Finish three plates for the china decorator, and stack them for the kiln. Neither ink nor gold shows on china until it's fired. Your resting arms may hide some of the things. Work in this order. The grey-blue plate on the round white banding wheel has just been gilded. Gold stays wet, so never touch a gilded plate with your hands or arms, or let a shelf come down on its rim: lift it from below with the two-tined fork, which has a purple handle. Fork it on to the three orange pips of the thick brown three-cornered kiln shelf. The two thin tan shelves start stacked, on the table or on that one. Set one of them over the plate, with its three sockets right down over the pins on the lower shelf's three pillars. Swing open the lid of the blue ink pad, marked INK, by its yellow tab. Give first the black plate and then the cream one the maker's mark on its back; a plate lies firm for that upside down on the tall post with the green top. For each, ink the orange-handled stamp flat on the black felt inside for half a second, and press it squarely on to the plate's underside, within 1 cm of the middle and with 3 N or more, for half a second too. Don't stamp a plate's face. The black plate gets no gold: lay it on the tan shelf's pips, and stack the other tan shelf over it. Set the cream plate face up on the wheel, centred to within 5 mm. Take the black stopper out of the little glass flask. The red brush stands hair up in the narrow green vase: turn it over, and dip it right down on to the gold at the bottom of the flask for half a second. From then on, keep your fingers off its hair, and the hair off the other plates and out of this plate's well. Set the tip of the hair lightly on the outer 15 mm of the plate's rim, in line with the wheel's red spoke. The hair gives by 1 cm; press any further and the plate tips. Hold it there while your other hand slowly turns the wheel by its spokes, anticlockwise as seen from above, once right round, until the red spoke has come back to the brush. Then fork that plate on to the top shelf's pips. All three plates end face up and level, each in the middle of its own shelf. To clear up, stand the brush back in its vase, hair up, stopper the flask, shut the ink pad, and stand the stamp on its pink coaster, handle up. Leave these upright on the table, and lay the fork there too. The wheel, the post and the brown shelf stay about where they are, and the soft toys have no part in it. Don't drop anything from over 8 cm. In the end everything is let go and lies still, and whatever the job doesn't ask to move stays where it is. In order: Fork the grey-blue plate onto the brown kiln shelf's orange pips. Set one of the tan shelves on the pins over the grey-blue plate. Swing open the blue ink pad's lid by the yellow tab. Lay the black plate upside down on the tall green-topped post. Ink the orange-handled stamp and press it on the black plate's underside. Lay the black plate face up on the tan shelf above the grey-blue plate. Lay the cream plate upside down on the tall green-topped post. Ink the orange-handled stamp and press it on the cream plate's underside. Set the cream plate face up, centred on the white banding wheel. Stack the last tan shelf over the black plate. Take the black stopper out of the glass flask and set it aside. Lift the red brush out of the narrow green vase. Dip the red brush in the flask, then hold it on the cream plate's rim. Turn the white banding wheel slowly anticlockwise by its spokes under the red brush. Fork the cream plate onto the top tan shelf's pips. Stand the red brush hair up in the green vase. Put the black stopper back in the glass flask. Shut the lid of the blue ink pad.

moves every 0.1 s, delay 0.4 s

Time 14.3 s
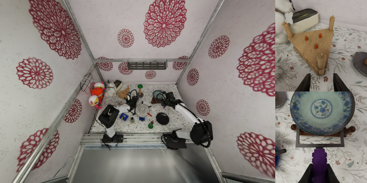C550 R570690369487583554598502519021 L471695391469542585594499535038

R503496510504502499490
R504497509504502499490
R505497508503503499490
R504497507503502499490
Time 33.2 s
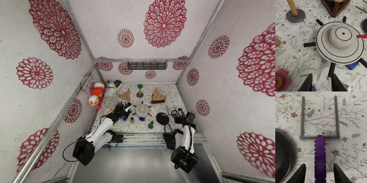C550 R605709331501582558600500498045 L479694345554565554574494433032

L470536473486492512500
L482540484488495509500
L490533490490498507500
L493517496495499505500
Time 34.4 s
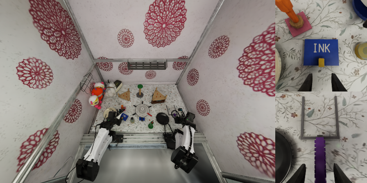C550 R605709331501582558600500498045 L453710330527582551589499455032

hold
hold
hold
hold
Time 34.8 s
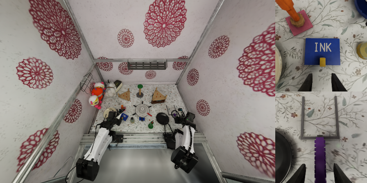C550 R605709331501582558600500498045 L453710330525583550590499456032

hold
L500498501
L500498501
L503501507503500499500
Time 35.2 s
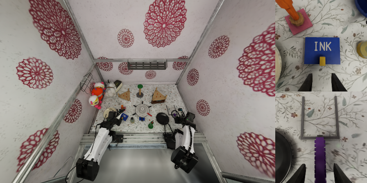C550 R605709331501582558600500498045 L453711329525583550590499455032

L505505513504500499500
L507512516504500499500
L508519517503499499500
L507522513
L505520511502498498500
L503512508502498498500
L501508504
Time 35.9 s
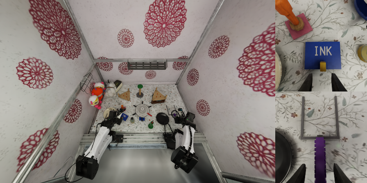C550 R605709331501582558600500498045 L454712332526582551589500454032

L501505502501498499492
L500506499501498499492
L500506498
L499506498
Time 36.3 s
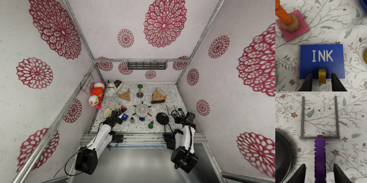C550 R605709331501582558600500498045 L455717334526583550588500453032

L499506498
L500506498
L500505498
L500502499
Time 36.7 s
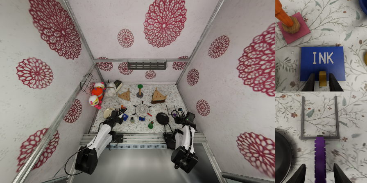C550 R605709331501582558600500498045 L456717335526582551589501453025

L500500500500499499485
L500500501500500500485
L500501500499500500492
hold
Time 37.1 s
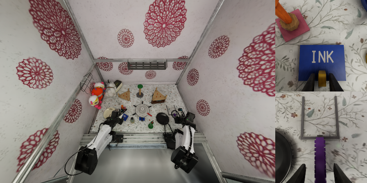C550 R605709331501582558600500498045 L455718334526582551589500455025

hold
hold
hold
hold
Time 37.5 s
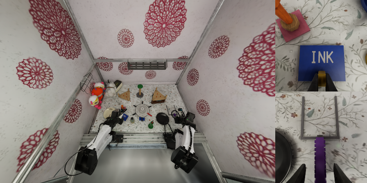C550 R605709332501582558600500498045 L456718335526582551589500455012

L498500497493500503500
L497499494487499506500
L497495494480499510500
L497493493476499513500
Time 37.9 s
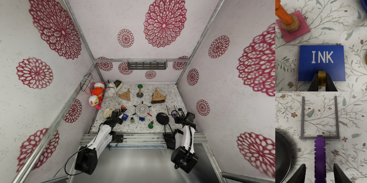C550 R605709332501582558600500498045 L456718335526582551589500455012

L497492493473499514500
L497491493473499514500
L497491492472499515500
L496492490471499515500
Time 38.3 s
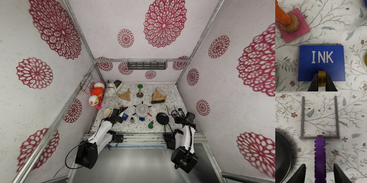C550 R605709332501582558600500498045 L456716336522588542589499455012

L496491489471499515500
L496491489471499515500
L496490490470499516500
L497490490470499516500
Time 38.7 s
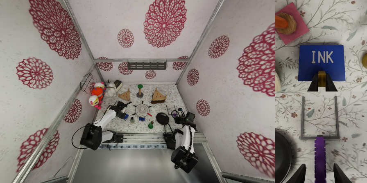C550 R605709332501582558600500498045 L457713338510598518589499455012

L497491492471499515500
L498491493472499515500
L499494496477500512500
L500496498481500510500
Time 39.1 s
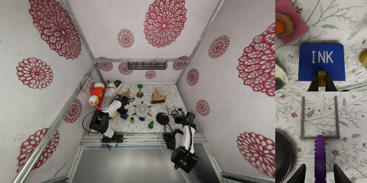C550 R605709332501582558600500498045 L458710340496600492589499455012

L499498495488500507500
L498499493492500504500
L497499492495500503500
L498499492495500502500
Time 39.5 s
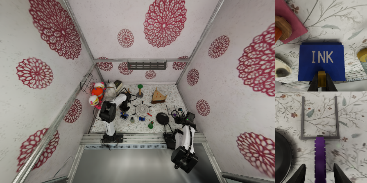C550 R605709332501582558600500498045 L459709343485594469589500455012

L498499492495500502500
L498499492495500502500
L497499492495500503500
L497499492495500502500
L497499492496500502500
L497499492496500502500
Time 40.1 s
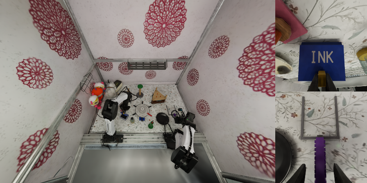C550 R605709332501582558600500498045 L460708344483592465589500455012

L497500492496500502500
L498500492496500502500
L498499494
L498499495
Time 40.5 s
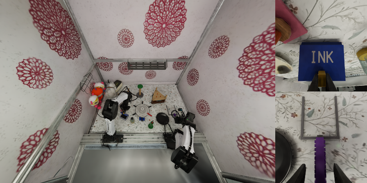C550 R605709332501582558600500498045 L460708344482592464589500455012

L498499497
L499500498
hold
hold
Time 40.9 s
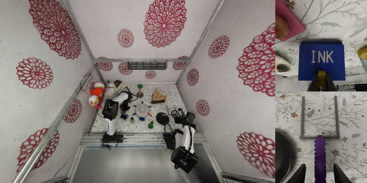C550 R605709332501582558600500498045 L459708342481590462589500455012

L499500499500500500512
L500500499500500500512
L501499502501500499508
L502498506503500498500
L502498506503500498500
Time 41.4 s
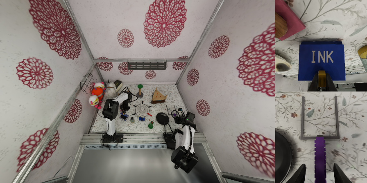C550 R605709332501582558600500498045 L459708341480590461589500455014

L502498506503500498500
L501494506508501496500
L500490505514502493500
L498483501524503488500
L496477497531504484500
L496483498536503481500
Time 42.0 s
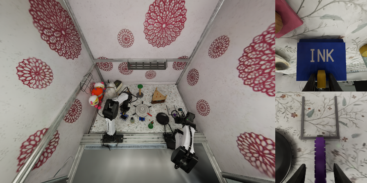C550 R605709332501582558600500498045 L458708340480589459589500455023

L498493502538502479500
L500507505538502479500
L503513509538502479500
L506517515536502481500
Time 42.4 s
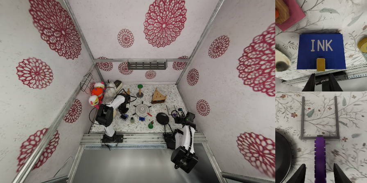C550 R605709332501582558600500498045 L457704337488597478588501453023

L508518521533502483500
L511518526523502488500
L513517528515502492500
L515505531511502495500
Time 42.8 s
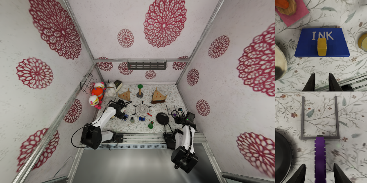C550 R605709332501582558600500498045 L453707331505599510589500454023

L515497529508502496500
L515486529508501496500
L516476531508501496500
L517473534509501496500
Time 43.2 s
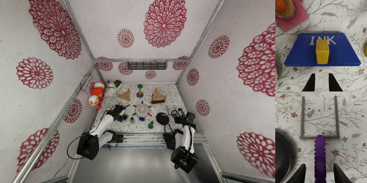C550 R605709332501582558600500498045 L454715332513596524589500454023

L516477531508501496500
L512485522507500497500
L509489517506500497500
L507490514506500497500
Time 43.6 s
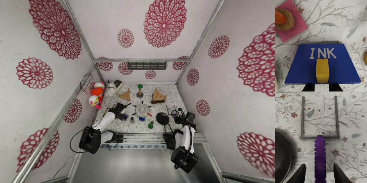C550 R605709332501582558600500498045 L457714337514596525588499453023

L506490514506500497500
L506490514506500497500
L506490514506500497500
L505491513506500497500
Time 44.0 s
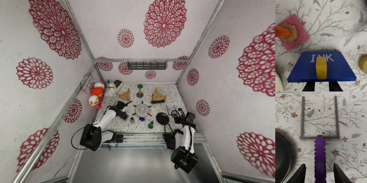C550 R605709332501582558600500498045 L459712341514596525588499453023

L505494510505500498500
L503496507504500498500
L502497504
L501498502
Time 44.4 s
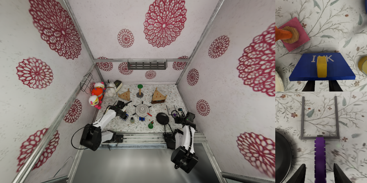C550 R605709332501582558600500498045 L459711342515595527588500453023

hold
hold
hold
hold
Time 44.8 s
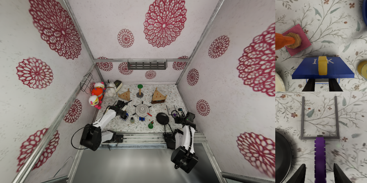C550 R605709332501582558600500498045 L460710344516594530588500453023

L500501498
L500502498
L499502498
R498499500499497501500 L497498493498500501500
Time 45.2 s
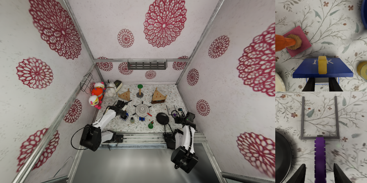C550 R605709332501582558600500498045 L460709345517594531588500453023

R496499500498494503500 L494494487497500501500
R495497501496492504500 L492486482496500501500
R495494501496491504500 L490481480496500501500
R495493501496491504500 L492480484498501501500
R495493499497491504500 L494482488499502500500
R494494498496491505500 L496487497503507498500
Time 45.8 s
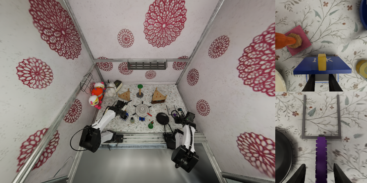C550 R605709332499583556600501501045 L460708343517593531588500453023

R493494498495491505500 L496490507507510495500
R492494498494490506500 L494493517512514492523
R491495497494489507500 L494496523516518490523
R490495496492487508482 L494500523516520489511
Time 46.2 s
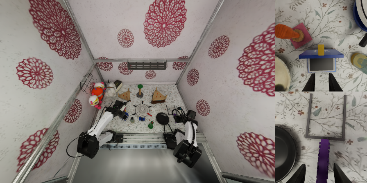C550 R604708332491585552599505509045 L458701340518593533588500452023

R489494495491486509482 L496501521517521489500
R487492496490484510490 L497499522517521488500
R485492495489483511500 L498499522517521488500
R481492496487479513500 L500500522518521488500
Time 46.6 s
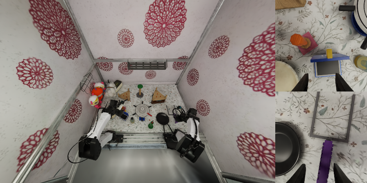C550 R603706333483588545598510518042 L454698345528587541584498447045

R478492497485476514500 L503500521519521488500
R466498502483469514500 L499499516517519488500
R455502505482464513500 L492496511515517488500
R448509507479462512500 L494499510511513489500
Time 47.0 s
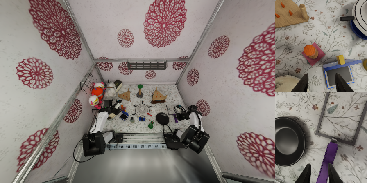C550 R602705334471590532593520530028 L450698353543576549577498436045

R449512507476465510500 L499500513510511491500
R468509506473476511500 L505498510507508494500
R487504504471486511500 L505497506505506496500
R505499500471496511500 L504495503504504497500
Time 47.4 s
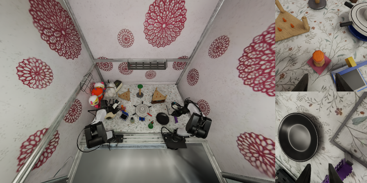C550 R593706340455589505576535554028 L446700358557565551568498427045

R512496495471500512500 L503496502503503498500
R514496490473502512500 L503497501502503498500
R514497489474503513500 L503498501501503498500
R506503484478503511500 L503498500501502498500
